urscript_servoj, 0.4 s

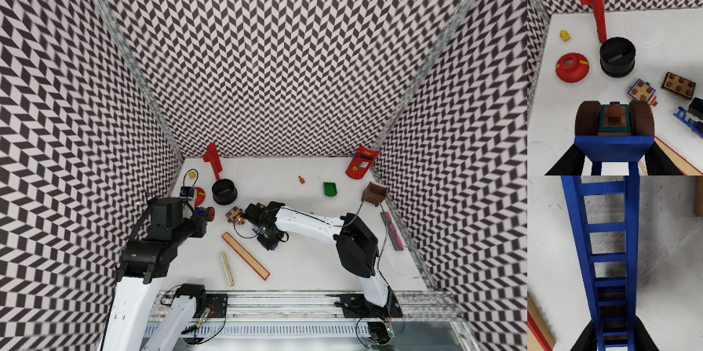R joints 58 123 97 -65 0 13, 210 40 38, -2 -2 -100, 72 -70 0, 31. L joints -5 44 58 -57 -1 -1, 230 293 245, 71 -4 -70, -5 -100 1, 52. Camera -44 66 797, 63 1 -78, 0 -100 -1
servoj([1.0158, 2.1472, 1.6979, -1.1366, 0.0032, 0.2245]) # right
rq_move(168) # right
servoj([-0.0799, 0.7723, 1.0108, -1.0032, -0.0189, -0.0209]) # left
rq_move(109) # left

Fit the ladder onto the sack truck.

servoj([0.9503, 1.9612, 1.6825, -1.1542, -0.0517, 0.0893]) # right
rq_move(255) # right
servoj([-0.0901, 0.8020, 1.0144, -0.9510, 0.0302, 0.0163]) # left
rq_move(224) # left
